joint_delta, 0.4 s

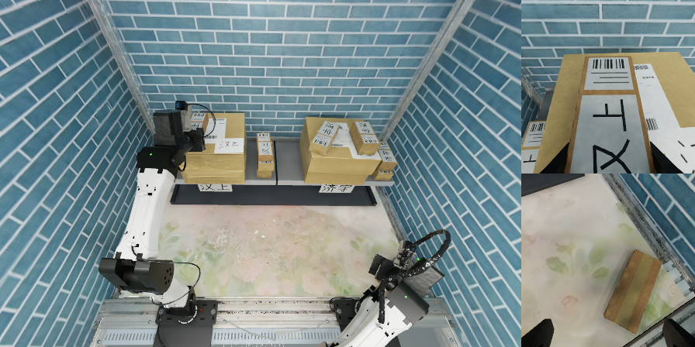R joints -54 11 30 -67 -14 -21, 113 -387 137, 57 -38 -73, -48 -87 8, 91. L joints -3 90 109 -44 -1 -2, 454 282 415, 90 -3 -44, -3 -100 3, 56. Camera -103 70 881, 64 -2 -77, -1 -100 2

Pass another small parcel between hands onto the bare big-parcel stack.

R541675487555648729501 L498478461523484509460
